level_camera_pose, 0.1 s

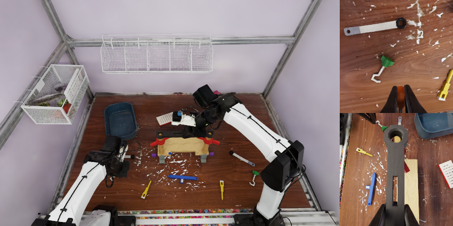R 62 658 422, -58 82 -1, -2 0 100, 22. L -216 801 321, 5 97 25, 98 -1 -18, 12. Camera 886, 0 78 63, 100 0 0
R515664356442582499498500600022 L446700330505597525598499482012

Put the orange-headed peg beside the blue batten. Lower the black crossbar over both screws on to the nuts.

R515666355443582498498501600009 L446700330505597525598499482000
